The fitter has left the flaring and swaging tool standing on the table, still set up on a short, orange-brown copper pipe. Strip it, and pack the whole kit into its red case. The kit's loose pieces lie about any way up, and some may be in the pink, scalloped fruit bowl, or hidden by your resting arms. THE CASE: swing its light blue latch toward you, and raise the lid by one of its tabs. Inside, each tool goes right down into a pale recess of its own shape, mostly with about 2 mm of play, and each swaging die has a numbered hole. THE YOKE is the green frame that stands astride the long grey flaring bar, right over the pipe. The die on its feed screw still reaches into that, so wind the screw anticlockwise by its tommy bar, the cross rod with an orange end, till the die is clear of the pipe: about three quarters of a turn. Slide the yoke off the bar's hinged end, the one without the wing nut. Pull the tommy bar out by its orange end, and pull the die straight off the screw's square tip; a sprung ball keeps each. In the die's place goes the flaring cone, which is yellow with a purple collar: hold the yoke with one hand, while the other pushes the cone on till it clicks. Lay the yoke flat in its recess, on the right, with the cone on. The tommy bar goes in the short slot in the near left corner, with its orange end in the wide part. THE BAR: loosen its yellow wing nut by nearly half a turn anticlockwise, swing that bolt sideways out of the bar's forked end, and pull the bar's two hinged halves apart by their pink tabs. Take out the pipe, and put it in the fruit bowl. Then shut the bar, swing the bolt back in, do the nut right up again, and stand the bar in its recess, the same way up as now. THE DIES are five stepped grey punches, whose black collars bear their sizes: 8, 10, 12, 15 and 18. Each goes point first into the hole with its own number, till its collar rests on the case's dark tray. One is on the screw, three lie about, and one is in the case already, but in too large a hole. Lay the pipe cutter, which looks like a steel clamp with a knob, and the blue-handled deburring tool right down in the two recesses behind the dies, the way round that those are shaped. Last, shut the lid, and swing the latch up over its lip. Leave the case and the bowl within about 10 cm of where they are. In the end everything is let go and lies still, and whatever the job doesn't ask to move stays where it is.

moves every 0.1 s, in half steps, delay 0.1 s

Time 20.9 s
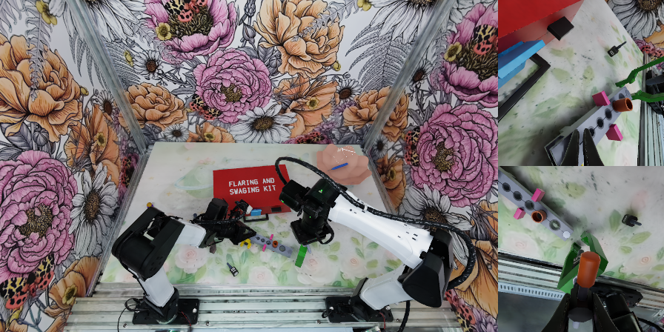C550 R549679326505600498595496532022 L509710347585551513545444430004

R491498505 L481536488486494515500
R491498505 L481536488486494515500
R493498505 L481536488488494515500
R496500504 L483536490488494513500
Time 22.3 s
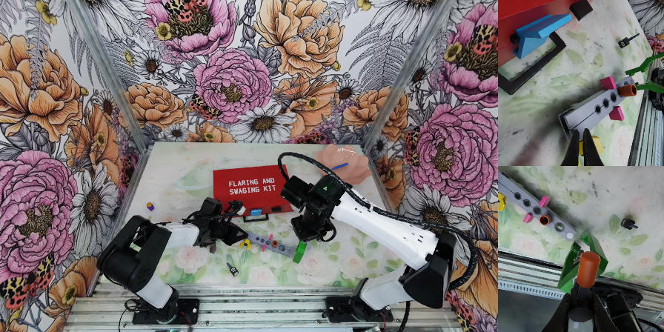C550 R548673327501600501595498531022 L500710344577563513557443441013

R513454491506498505490 L501428540475448560539
R513478489 L513428546477444562520
R513496489 L504448539473440561510
R511498493 L490470531469438563500
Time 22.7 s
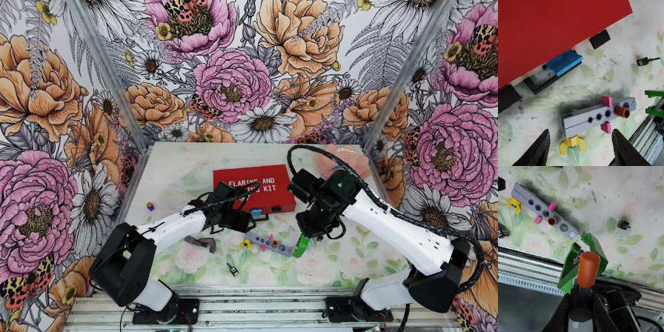C550 R549666327497600504595501531022 L504697352554581521580457459061

R507498495 L483478526471440559500
R506498497 L481470522476444556500
R506498497 L484466520478450550500
R504498498 L484464518481454546500
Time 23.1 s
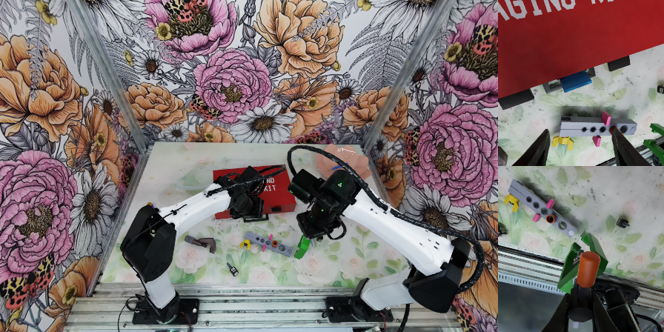C550 R550666326498600504595500531022 L508692358526595520596477486061

L493468523486458539500
L503470528490462533500
L500496522491470527500
L492522513491476523500
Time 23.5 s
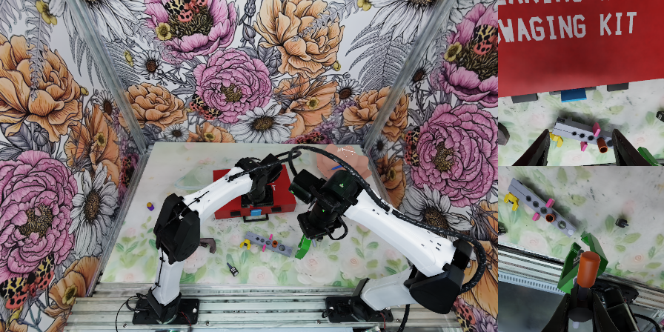C550 R550666326498600504595500532022 L513688365508598518600491504061

L478524498492484519500
L480508496496490514500
L488488499501494506500
L492480501504496502500
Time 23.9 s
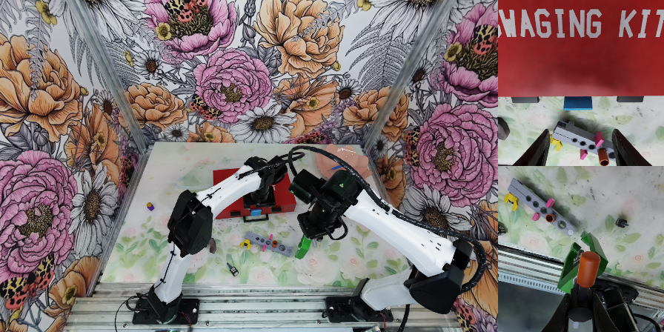C550 R550666326498600504595500532022 L512693366499599513599500511061

L494482503
L496482504
L496482502
L496486502
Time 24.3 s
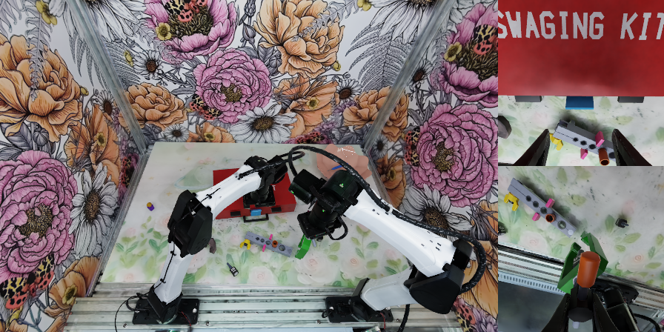C550 R550666326498600504595500532022 L511692366498599514599501512061

L496492500
L498494500
L500494500
L502494500
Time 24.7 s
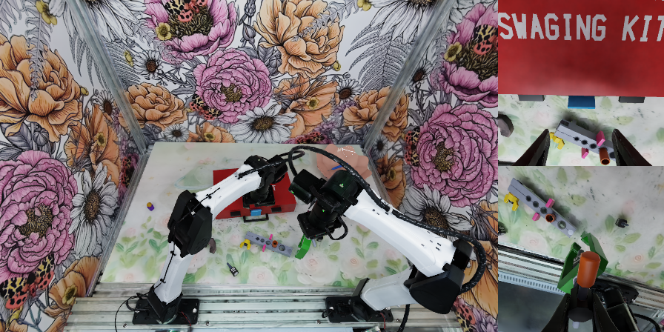C550 R550666326498600504595500532022 L511692366497599514599502513061

L502494500
L502494500
L502494500
L502494500
L502494500
L502494500
L502494500
L500496500
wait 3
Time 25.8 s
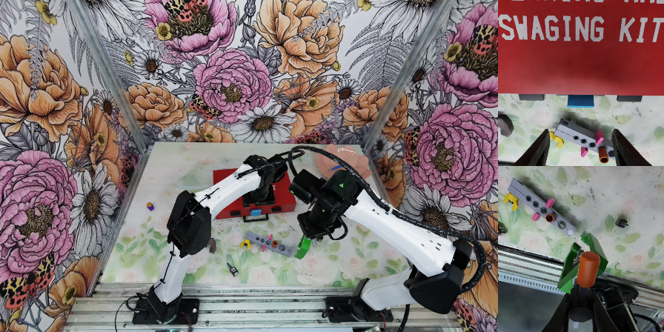C550 R550666326498600504595500532022 L511691366497599515599501513061

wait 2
L498528502
L498548504
L498550504
L501548508
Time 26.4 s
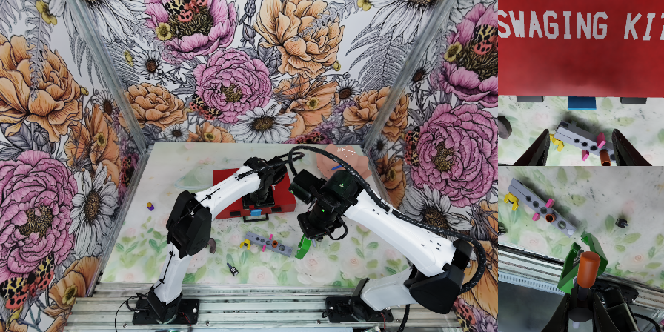C550 R550666326498600504595500532022 L510694365497599514599501513061

L505542511
L501546508
L501544508
L501538508
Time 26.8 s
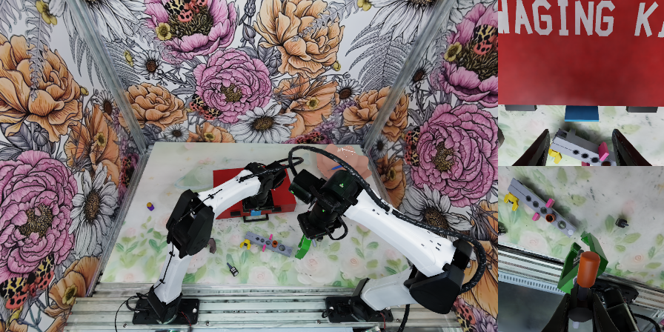C550 R550666326498600504595500532022 L511699366497599515599501513061

L501528506
L498530504
L496534504
L496538502
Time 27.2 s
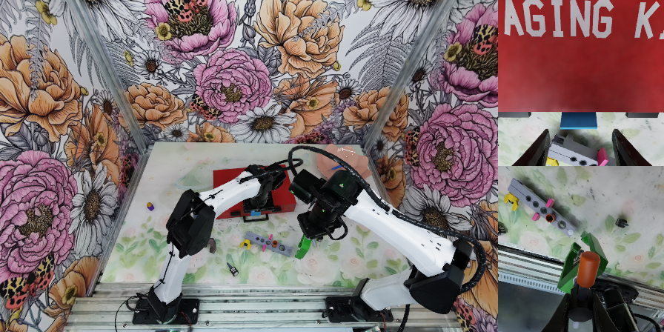C550 R550666326498600504595500532022 L511701366499599516599499513061

L496540504
L496536504
L496530502496502504500
L494528501495502506500
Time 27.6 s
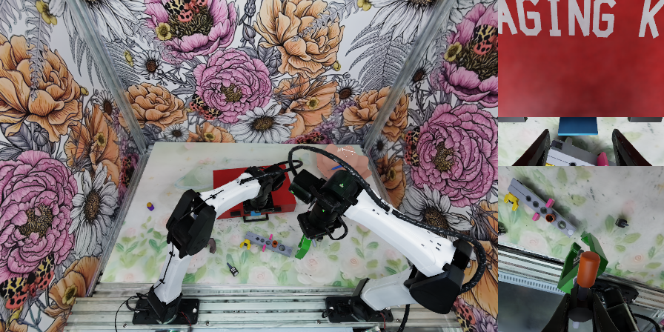C550 R550666326498600504595500532022 L512703367499599517599499513061

L492528499495502506500
L494528499495502506500
L494528499495502506500
L494528499495502506500
L494526499495502506500
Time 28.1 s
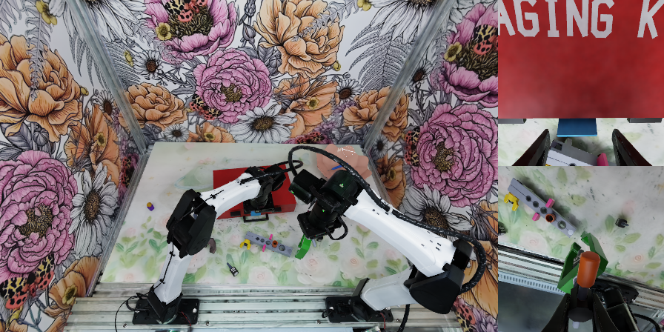C550 R550666326498600504595500532022 L512703367499599516599499512061

L494520499
L496508502
hold
hold
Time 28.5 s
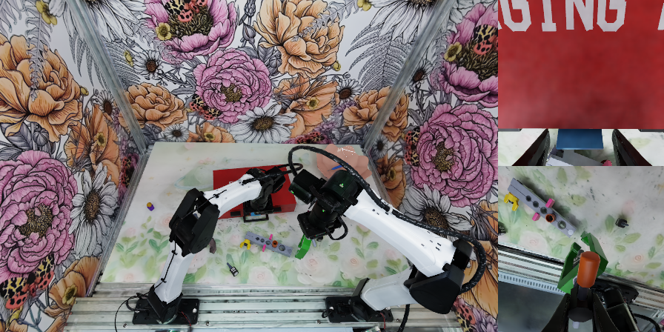C550 R550666326498600504595500532022 L511706367497599514599501511061

hold
L500498500500498498474
L500498500500498498474
L500498500500498500486
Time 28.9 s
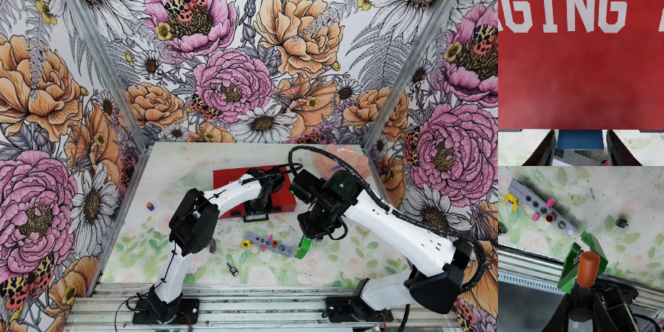C550 R550666326498600504595500532022 L511706367497599514599502511045

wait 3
L502498500500500498506
hold
L502500496512500499500
L505502491524500501500
L504504486538500504500
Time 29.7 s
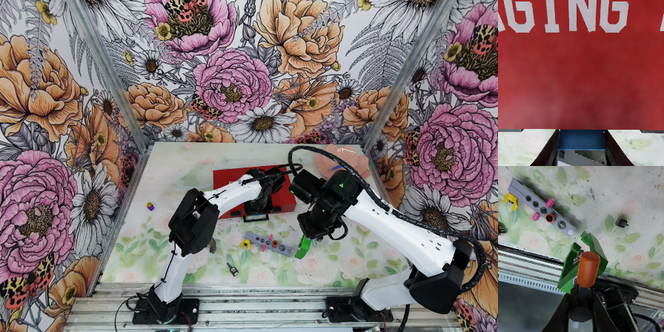C550 R550666326498600504595500532022 L511707366496598517599502511040

L504506486546500503500
L504506486548498503500
L501506488550498504500
L501506488550498504500
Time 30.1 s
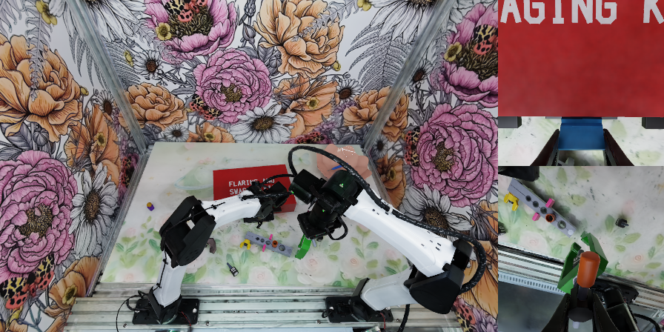C550 R550666326498600504595500532022 L511708364494591540599502512040

L501508488550498504500
L501508488550498504500
L501508490550498504500
L501504492536498502525
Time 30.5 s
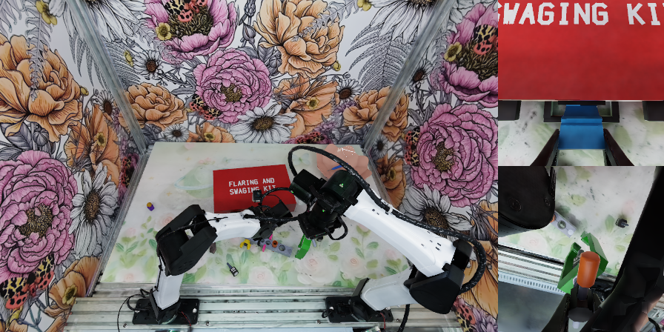C550 R550666326498600504595500532022 L511710362491577563599502512040

L500500496520498500525
L502490502510498499515
L505484509510498497500
L503486506508500499500
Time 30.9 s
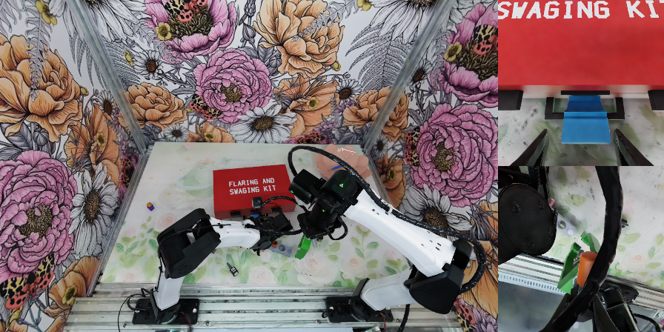C550 R550666326498600504595500532022 L511712361489572569599503512064

L504488504508500499500
L503478490
L503468474
L488450460494500499500
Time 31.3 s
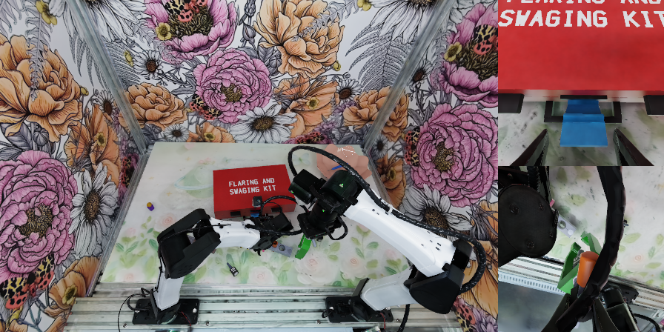C550 R550666326498600504595500532022 L511711361489569571599502513064

L471432454486500498500
L442440477476498495500
L424462493466500496500
L419488505462502498500
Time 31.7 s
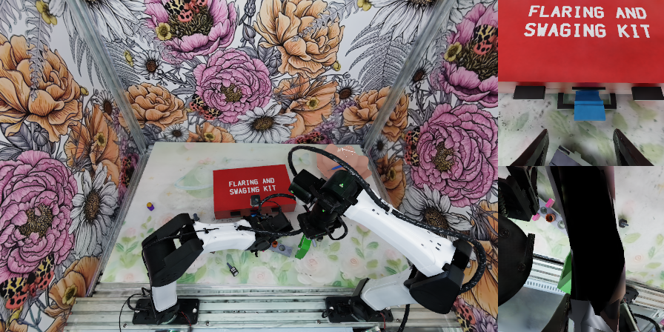C550 R550666326498600504595500532022 L508701357491572569599499513064

L417510505458506501500
L432518500458510501500
L444516500460512497500
L469510490470514497500
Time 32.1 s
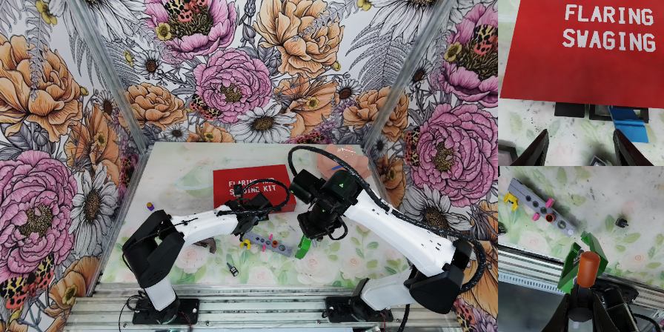C550 R550666326498600504595500532022 L493701362488582556598502518064

L491514491480514496500
L505518494489512495500
L506524501491510495500
L506526503493508495500
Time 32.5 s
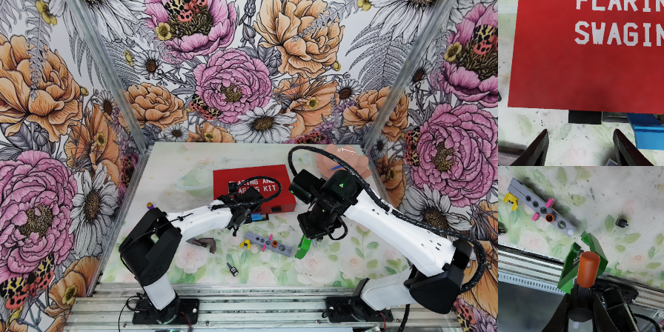C550 R550666326498600504595500532022 L490703362490586549599503515064

L503528506492506497500
L504530504492506497500
L504526500492506497500
L504526500492506497500
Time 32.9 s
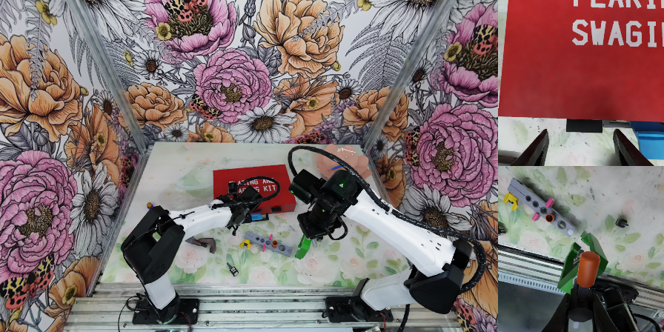C550 R550666326498600504595500532022 L490706364491587549599502514064

L506526503494504497500
L504526502494504499500
L504522498494504499500
L502516496494504497500
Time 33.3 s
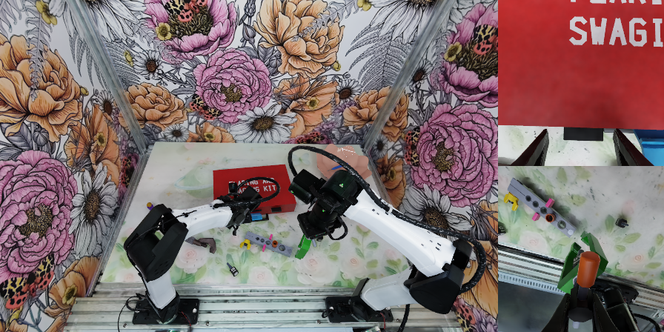C550 R550666326498600504595500532022 L490708365491587549599502514064

L502514496494504497500
L500514496494504499500
L503512494494504499500
L503510494494504499500
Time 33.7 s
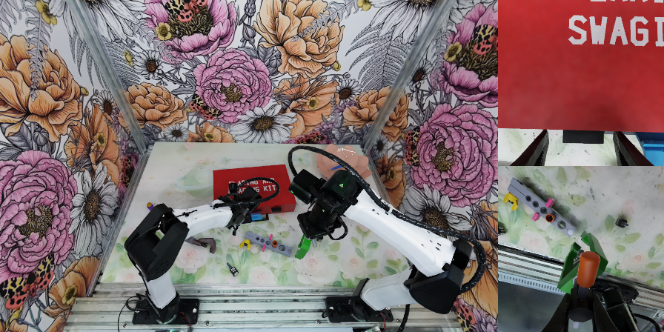C550 R550666326498600504595500532022 L490708365491587549599502514064

L502508496
L500506496
L498504498
hold
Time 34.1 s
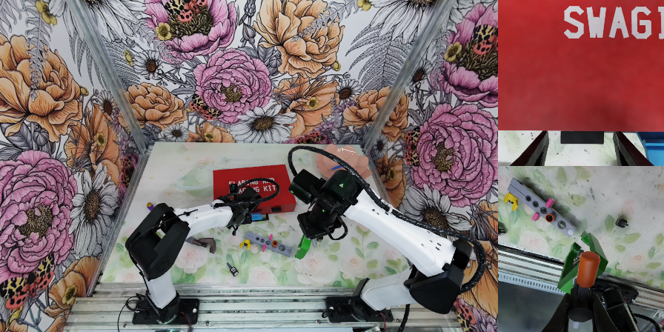C550 R550666326498600504595500532022 L490710365493588547599502512064

hold
hold
L500498500500500500472
L500498500500500500472
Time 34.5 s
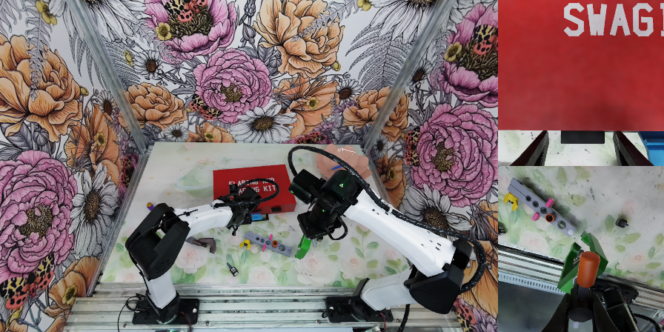C550 R550666326498600504595500532022 L490710364493588547599502512057

L500498500500500500485
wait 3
L500484502504500500506
L500468502506500501500
L499432510512500501500
L498398518520500502500
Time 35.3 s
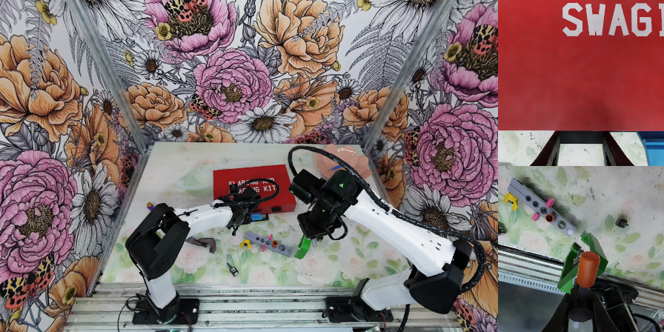C550 R550666326498600504595500532022 L490710365493588547599502512040

L496358536528498503500
L490332551536498504500
L489366545532498506500
L489366559536500506500
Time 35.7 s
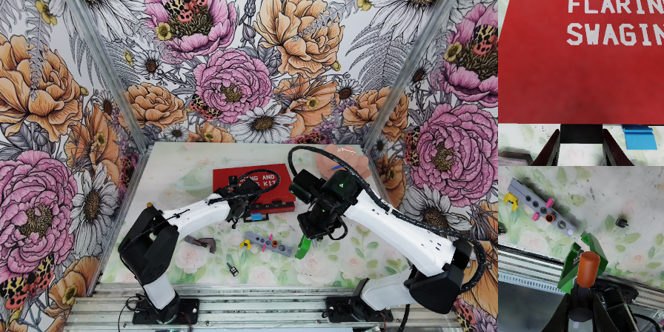C550 R550666326498600504595500532022 L490697367493586550599501512040

L487360575540500506500
L485342599545500507500
L486366589543500507500
L484368603547498507500
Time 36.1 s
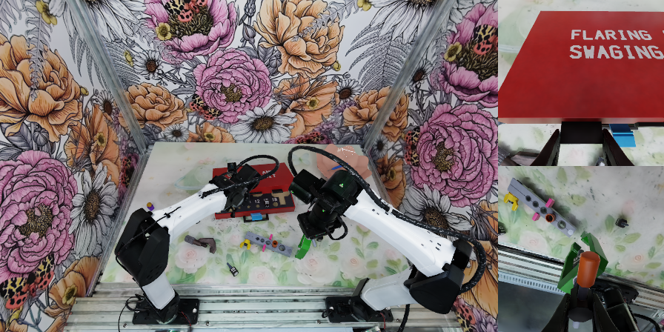C550 R550666326498600504595500532022 L489684373493583555599501512040

L483378617547498507500
L486396603543498509500
L485398615543498509500
L485420611539498508500
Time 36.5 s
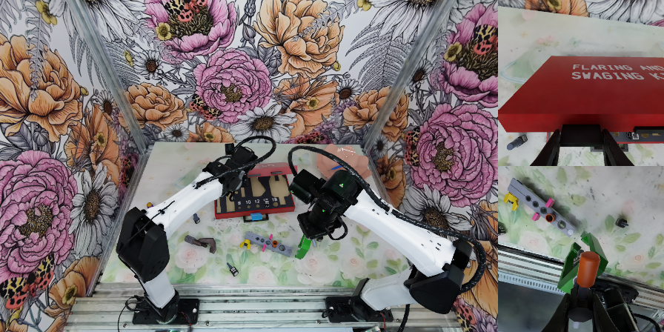C550 R550666326498600504595500532022 L488670385492575566599500512040

L484422621539498508500
L484432619535498508500
L485448615531500508500
L487458613529500507500
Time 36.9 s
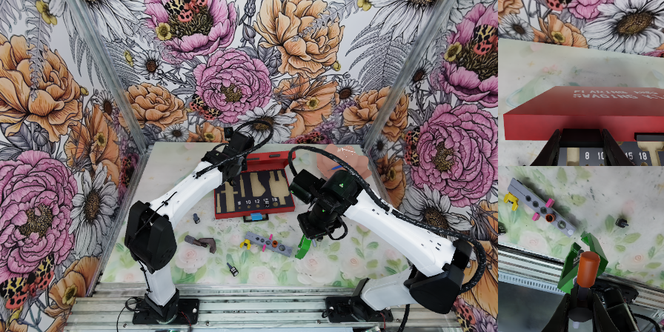C550 R550666326498600504595500532022 L486661399489565575599501513040

L488464609528500505500
L487476611528500505500
L488484609526500505500
L488490601524500505500
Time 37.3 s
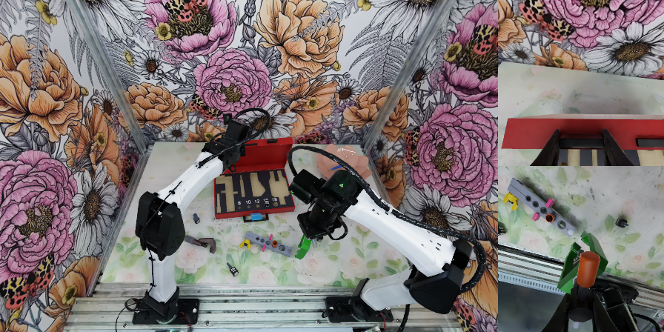C550 R550666326498600504595500532022 L484657415489556582599501513040

L493494578518500502500
L495500564516500502500
L496502556514500502500
L496504556514500502500
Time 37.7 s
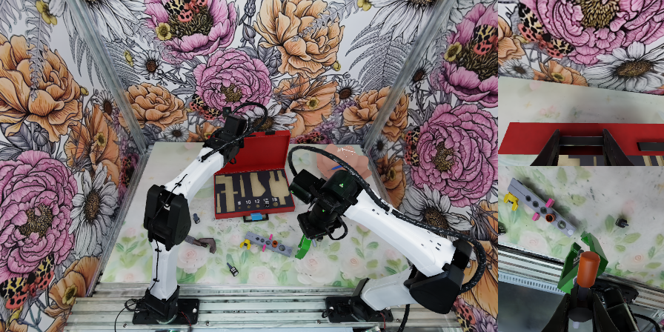C550 R550666326498600504595500532022 L482657425488549586599501513040

L496504552512500501500
L497504544510500501500
L498502534508500501500
L499504530508500501500
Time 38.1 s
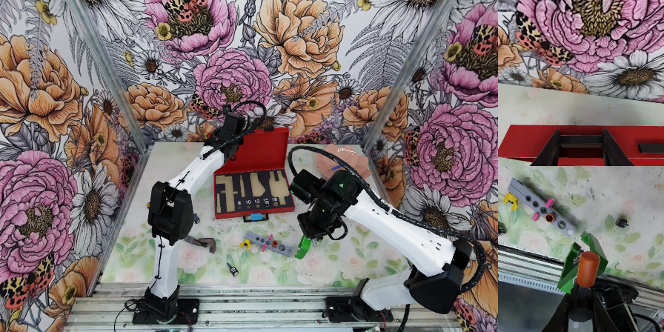C550 R550666326498600504595500532022 L482657431488546588599501513040

L499504530508500501500
L498504532508500501500
L498506534508500501500
L499504530508500501500
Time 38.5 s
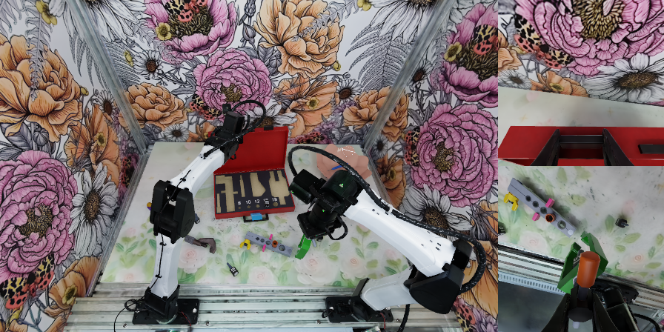C550 R550666326498600504595500532022 L481658434488544589599501513040

L499504524508500501500
L500502518506500501500
L500502516506500501519
L500502514504500500519
